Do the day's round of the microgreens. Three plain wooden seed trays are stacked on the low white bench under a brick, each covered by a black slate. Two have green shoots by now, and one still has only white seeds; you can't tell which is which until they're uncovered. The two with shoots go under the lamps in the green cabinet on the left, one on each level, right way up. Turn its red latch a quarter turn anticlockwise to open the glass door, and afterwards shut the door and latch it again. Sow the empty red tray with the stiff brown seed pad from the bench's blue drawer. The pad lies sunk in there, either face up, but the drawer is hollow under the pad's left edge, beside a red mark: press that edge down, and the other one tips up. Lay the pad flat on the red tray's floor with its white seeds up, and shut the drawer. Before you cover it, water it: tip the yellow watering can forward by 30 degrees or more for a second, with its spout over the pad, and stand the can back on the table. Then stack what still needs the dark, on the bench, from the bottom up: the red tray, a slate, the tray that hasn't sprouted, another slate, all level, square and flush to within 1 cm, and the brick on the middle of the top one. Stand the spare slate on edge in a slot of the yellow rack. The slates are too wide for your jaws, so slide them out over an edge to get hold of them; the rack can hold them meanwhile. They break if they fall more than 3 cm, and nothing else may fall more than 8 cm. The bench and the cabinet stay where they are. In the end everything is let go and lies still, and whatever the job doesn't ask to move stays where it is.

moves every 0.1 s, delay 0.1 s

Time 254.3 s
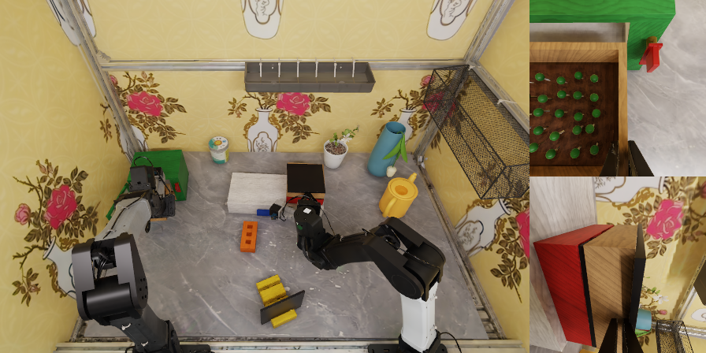C550 R534693394510518598502402518004 L419699386494584553600502509007

R495492504
R495492504
R495492504
R496492503
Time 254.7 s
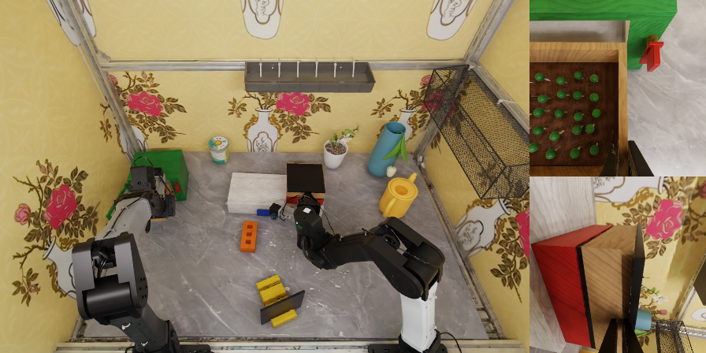C550 R533692394510517598502402517004 L419699386494585553600502509007

R498494502
R499496501
R500498500
hold
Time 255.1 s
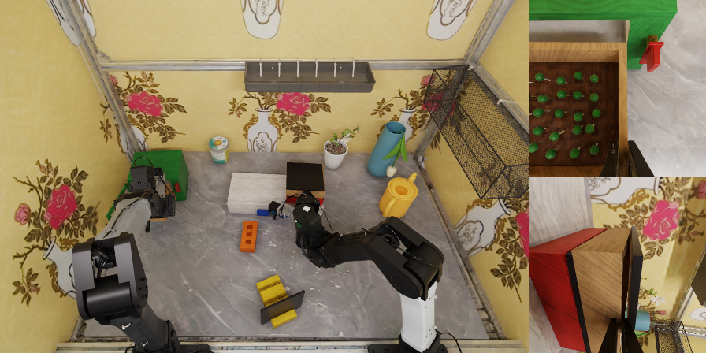C550 R533691395510517598503401516004 L419700386494585553600502509007

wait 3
R497503495 L498501506
R494507490501499502500 L497501511
R492504485500497501500 L497502517499500500494
R489502480499496499500 L498502518498500499494
R488500478498495498500 L499501519
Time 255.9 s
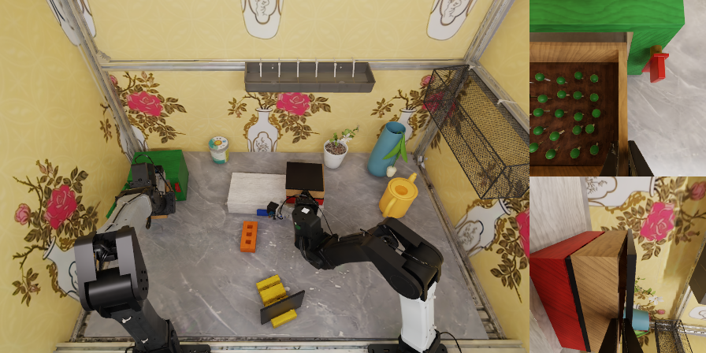C550 R530691393508515598504401515004 L418700391494585553600502509007

R487495478498494499500 L500501519
R487488483500495501500 L501502518
R487486487501496502500 L501502519
R496498499499499500500 L501503518
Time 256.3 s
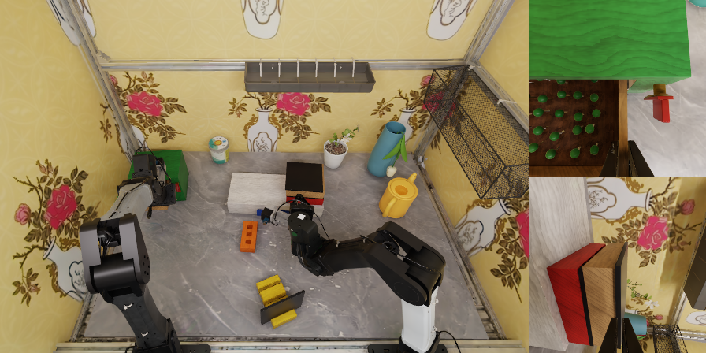C550 R525688388502514599505401514004 L417700400494585553600501509007

R503508509498502498500 L501502519
R505508515498503499500 L501503517
R505511517498504498500 L502504516
R504513511497502497500 L502508510498500500494
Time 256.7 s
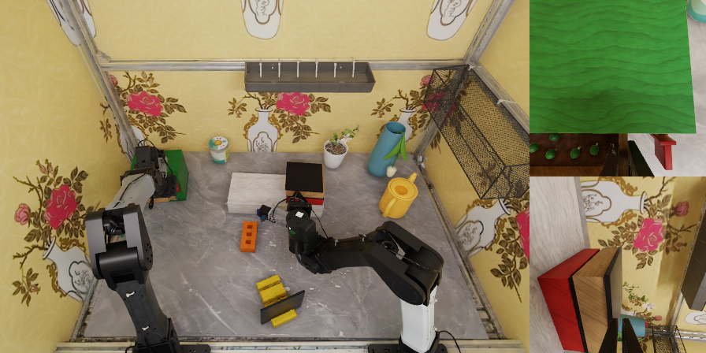C550 R525688392505513599507401513004 L416701408494584553600501509007

R502511504497501497500 L502512506499500500494
R502509500497500498500 L502508502
R501509500497500498500 L502503502500500500494
R501509499497500498500 L503502501500500500514
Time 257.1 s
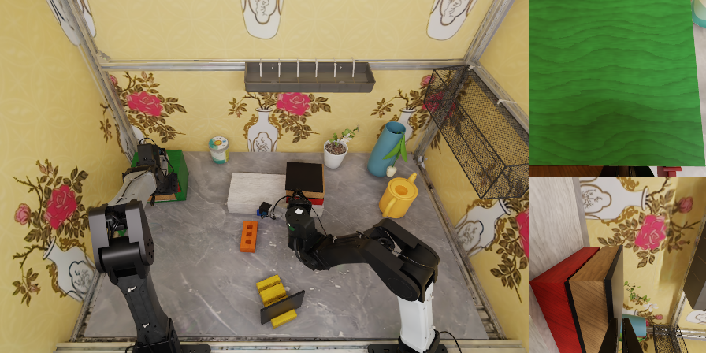C550 R525688393505513599507401513004 L416701409494584553600502509007

R501509500497500497500 L503502500500500500510
R501509499497500498500 L503503500500500500507
R501507500 L506503500
R501505500 L506504499
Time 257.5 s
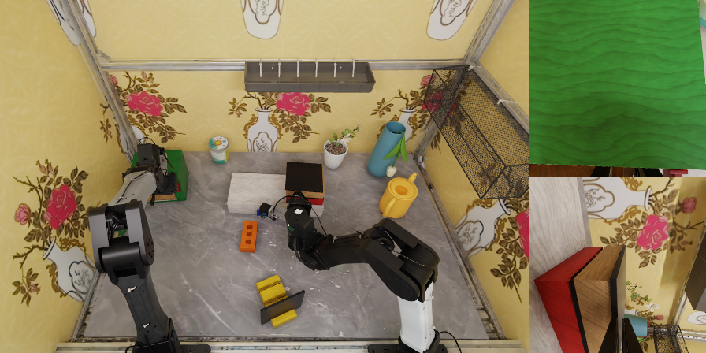C550 R525689393506515599505401515004 L415701409491584554599504510016

R501503500 L506504499
L506504499
L507491491498501498500
L508479482498501498500
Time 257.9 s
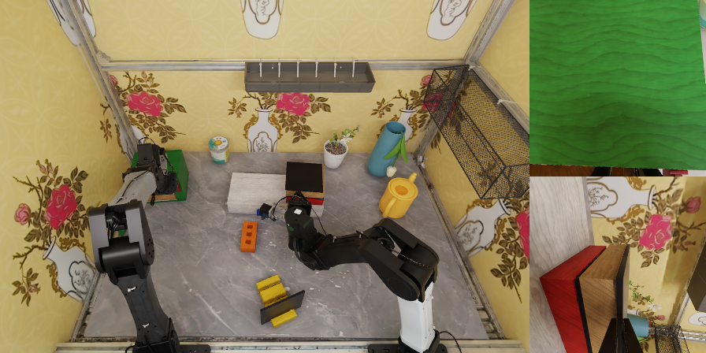C550 R526690393506516599505401515004 L415701409491584554599504510016

L508475480498501498500
L501467480504502498500
L493467481509501499500
L486475480515502501512
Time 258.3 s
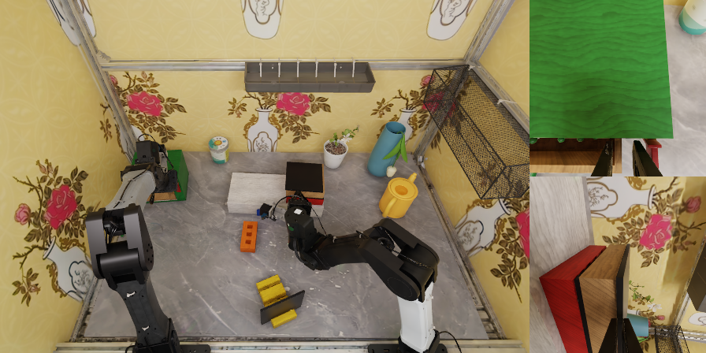C550 R526690393506516599505401515004 L417693406494580559600501508019

L479481482520502503512
L474485482524503504516
L473484484528504505510
L473484482531504506515
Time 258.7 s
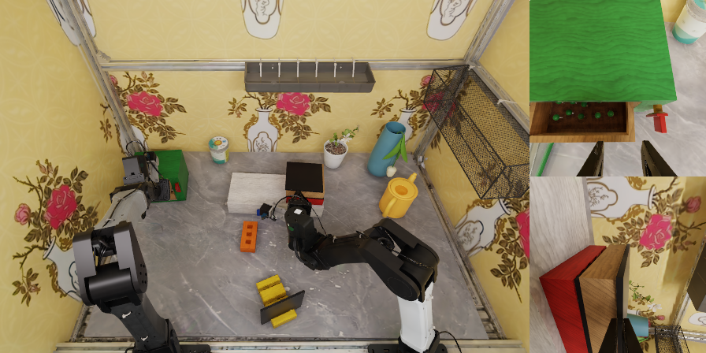C550 R526690393506516599505401515004 L411694397494568573600499508039

L473484480534504507511
L477494488527504506508
L482500496519503505500
L487502503513503504500
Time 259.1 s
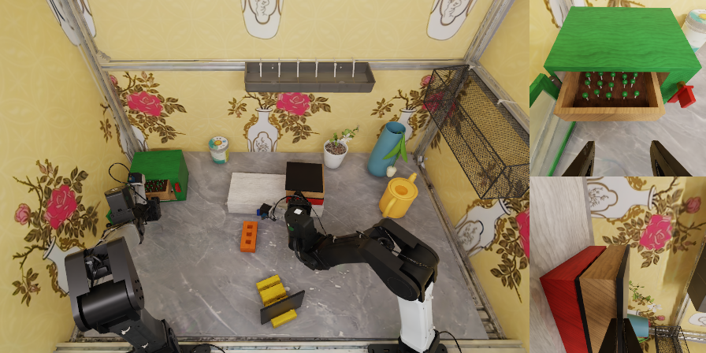C550 R525690393506516599505401515004 L405695392494550586600499507049

L491507502508502503500
L494515500502501502500
L495516500499500501500
L496516500
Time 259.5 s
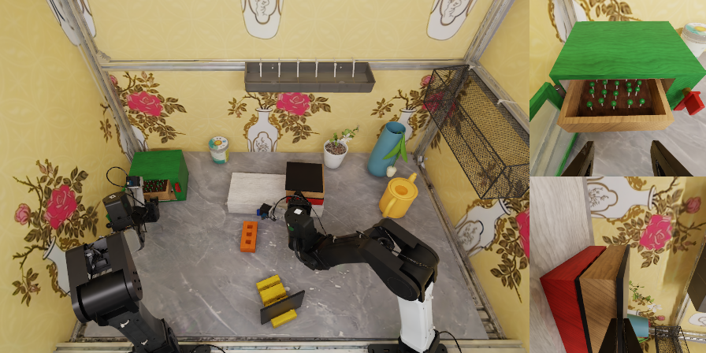C550 R525690393506516599505401515004 L404698394495546589600500506049

L497516500
L497514499497499501500
L497514499497499501500
L497514499496498501500
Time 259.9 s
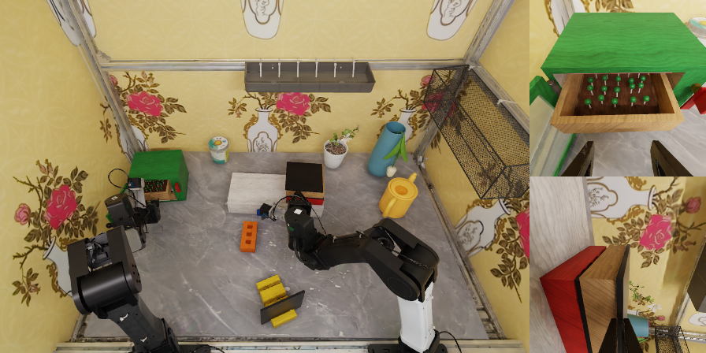C550 R525690393506516599505401515004 L403701395495547588600499506049

L497513500497498501500
L497510498497498500500
L496507498
L496505497
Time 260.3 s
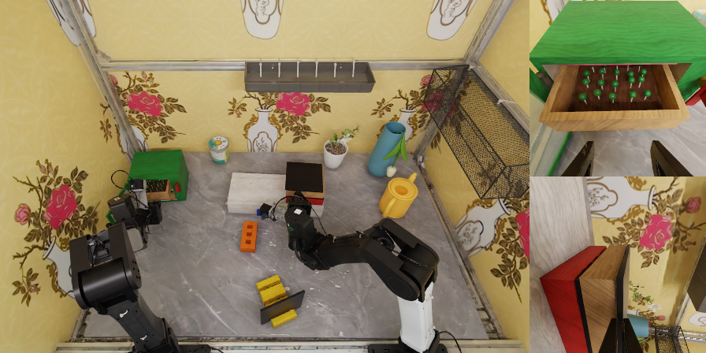C550 R525690393506516599505401515004 L404704395495548587600499507049

L496505497
L496505497
L496505497
L496505497
L496505497
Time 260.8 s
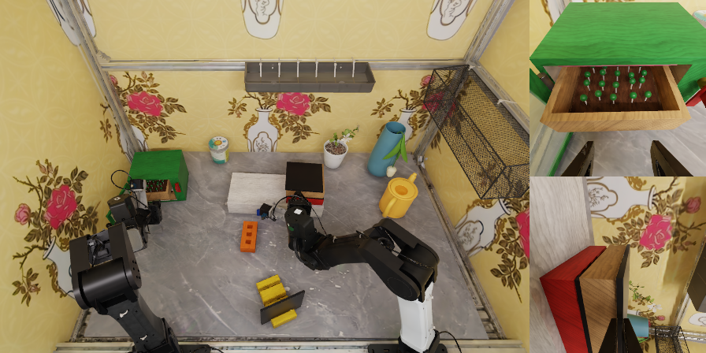C550 R525690393506516599505401515004 L404704395494548587600500507049

L497505497
L498504497
L500503498
L500503498
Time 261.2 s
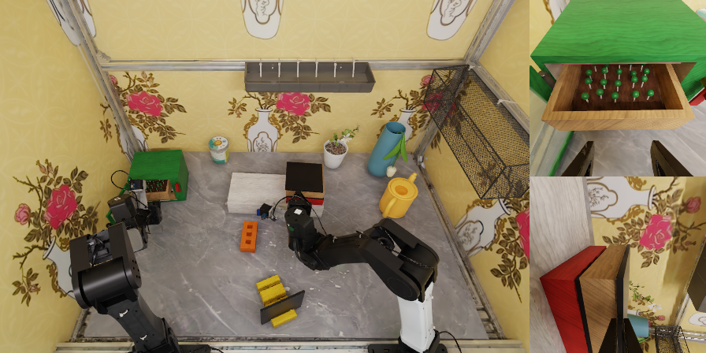C550 R525690393506516599505401515004 L403704395493549587600500508049

L500503498
L500502499
L500502499
hold
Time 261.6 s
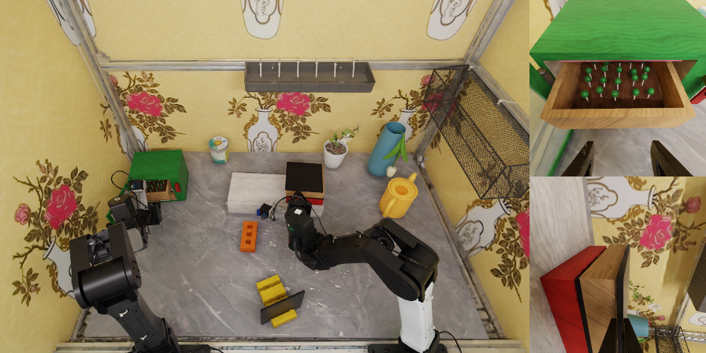C550 R526690393506516599505401515004 L403705395493549587600500508049

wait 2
R502500502 L499501505499501500500
R504500503501501499500 L498501511
R505500505 L498500519
R506500505500502499500 L497495525
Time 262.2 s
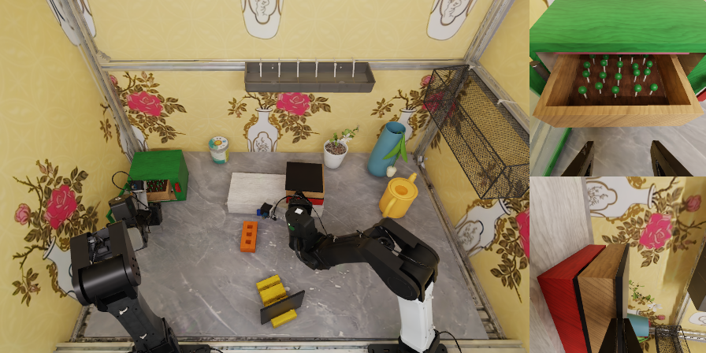C550 R527690394506515599505401515004 L403707396494552585600499508049

R506500505 L498492525
R505499504 L500492523
R503499504500501499500 L502493521
R502499502 L502493516
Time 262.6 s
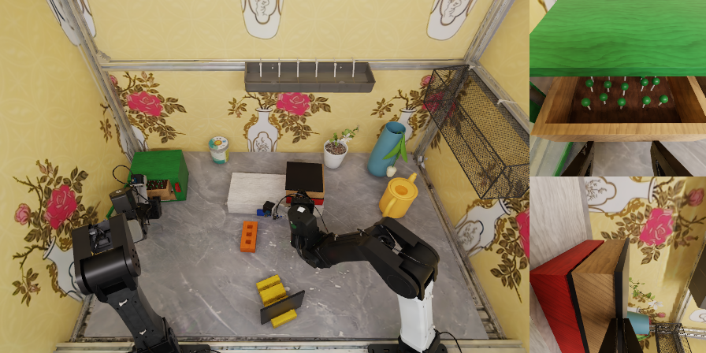C550 R529690395508515599506401515004 L401707402494552585600500508049

L501493514
L501493513
L501493515
L502493516
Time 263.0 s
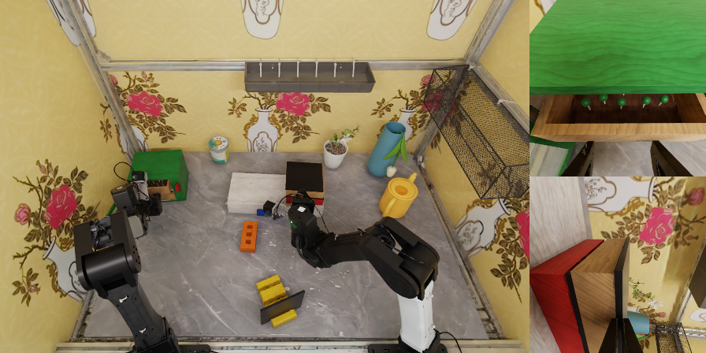C550 R529690395508515599506401515004 L401707405494552585600500507049

L502493516
L502493513
L502493510
L503493508
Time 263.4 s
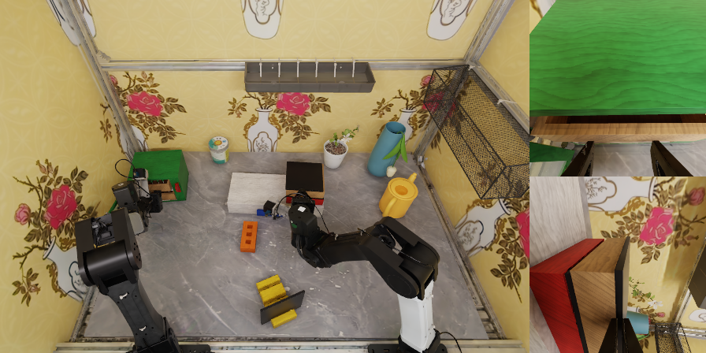C550 R529690395508515598505401515004 L401707407494552585600500507049

L503493508
L502493506
L502495504
L500496502
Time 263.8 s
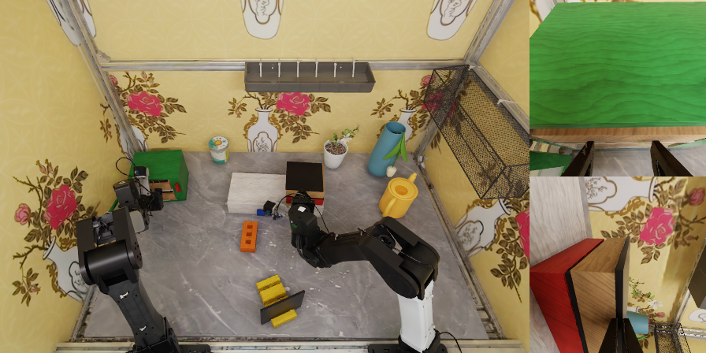C550 R529690395508515598505401515004 L402706409494551586600500507049

L500497502
L500497501
L500498501
hold
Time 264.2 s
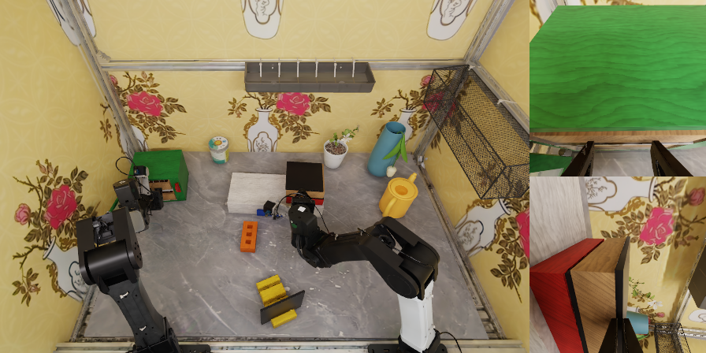C550 R529690395508515599505401515003 L402706409494551586600500507049

hold
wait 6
R497500489 L500492487
R495498478499500501500 L499485474
R495498472 L499481465
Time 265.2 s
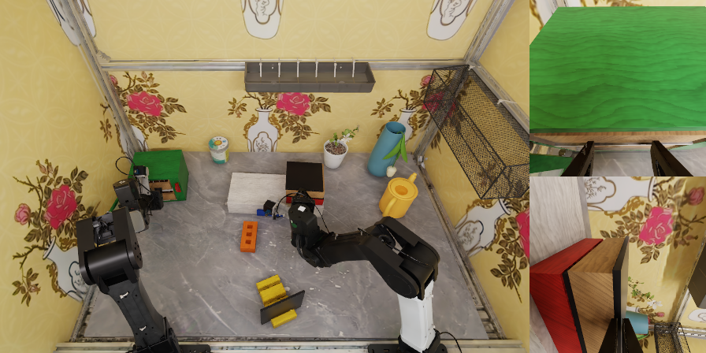C550 R528691393509516598504401515003 L402704406494550586600500507049

R493499470498502505506 L496480457501497500506
R493496474499504510506 L490487453500495500506
R495496479498506513500 L490497450499494500500
R494497482498508515507 L488501450499493500507
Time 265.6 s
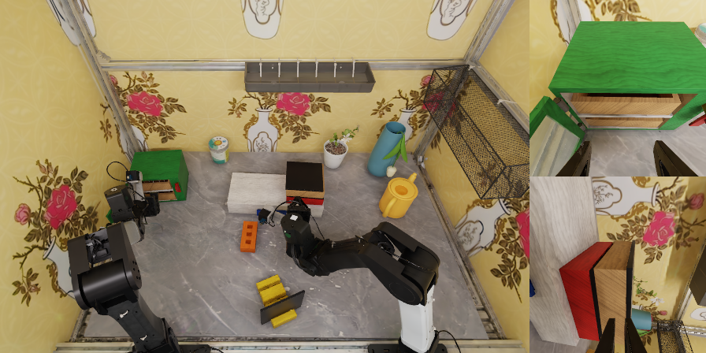C550 R524693386510519598510402518009 L400699393490549587599499512056

R492496484498508517507 L486501451500492500506
R490494486498509519500 L485499451501492500500
R494495488498507515500 L488498464501494501500
R495499488498508514507 L489499465501494501507
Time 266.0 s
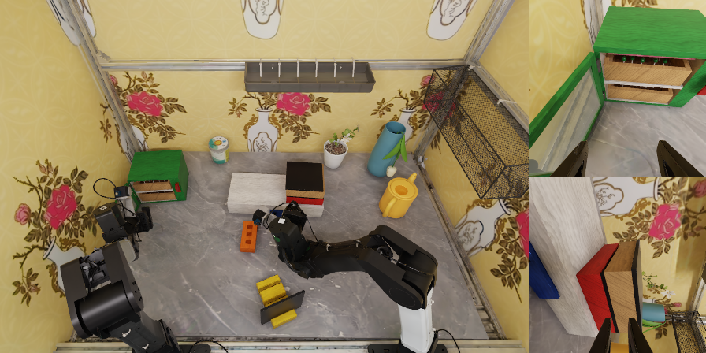C550 R520693384512523597523405519014 L395698381482548586598499520060

R494501487497508515507 L489500462501494501507
R490502486497508516500 L486503453501492500500
R493502488498506513500 L490502464501494500500
R493508486496508514506 L481500480501493501507
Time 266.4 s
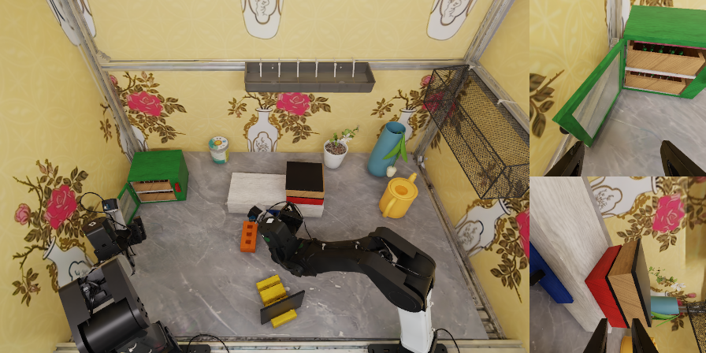C550 R516692381514526595538410519021 L390697371475546585596499529066

R491513484495510516506 L472501491501492501507
R491511486495508513500 L472502493501492500500
R490513483495509514507 L472502507501497500500
R492516481494510515507 L474498521502501501500
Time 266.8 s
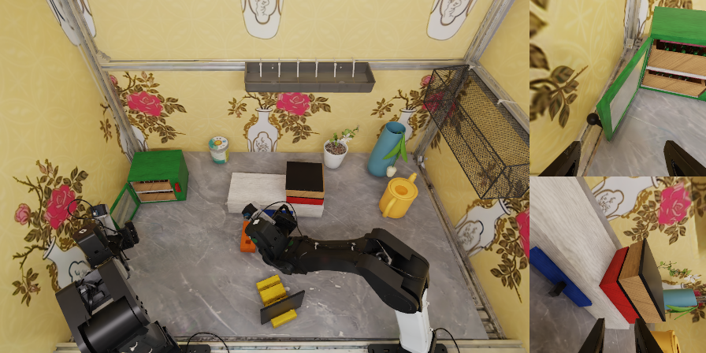C550 R512694378515532593553418520029 L384698370470545584594499534073

R494514484495509513500 L478497522
R492515482495510515507 L487498511
R491516480494510517507 L496499500
R485517479493511520510 L498501496
